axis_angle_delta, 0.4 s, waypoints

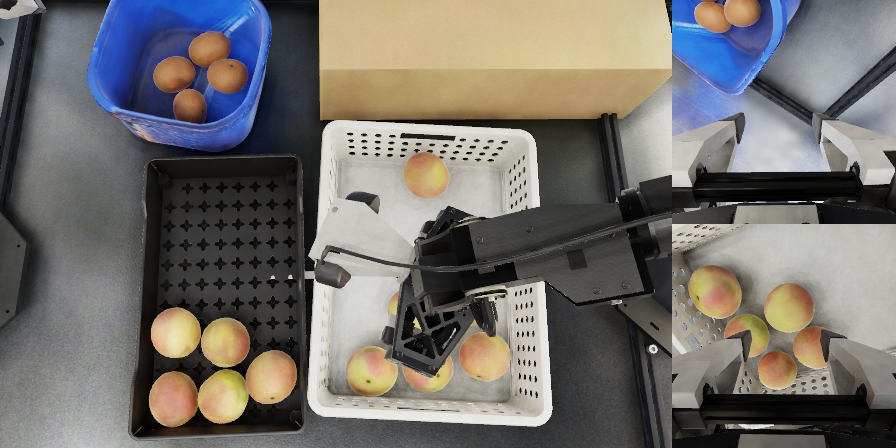R -44 -104 105, 0 3 -100, 92 -39 -1, 60. L 246 324 182, 43 -25 -87, -34 85 -41, 61. Camera -127 -1 691, 28 -3 -96, -1 -100 2

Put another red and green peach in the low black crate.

right position: 0.1 -0.3 -2.4; rotation: -0.99 -0.05 0.16 1.6; gripper: 6.1
left position: 0.0 0.0 -0.1; rotation: 0.97 0.07 -0.22 0.6; gripper: 6.0
